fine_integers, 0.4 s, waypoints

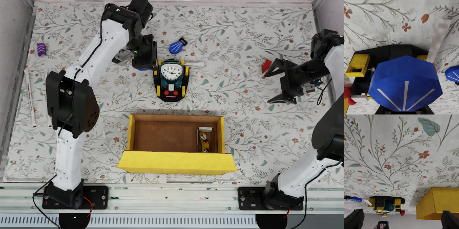R 340 -309 101, 0 52 -86, -100 0 0, 91. L 426 68 98, 1 -34 -94, 100 -1 1, 32. Camera -6 11 867, 31 -1 -95, 1 -100 1
33962,-30857,10118,-19134,19144,5340,9069,42551,6774,9810,20370,20180,-3472,3174

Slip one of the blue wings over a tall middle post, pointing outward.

33958,-30858,10140,-19125,19143,5335,9100,42595,6779,8790,20246,20230,-3709,2589
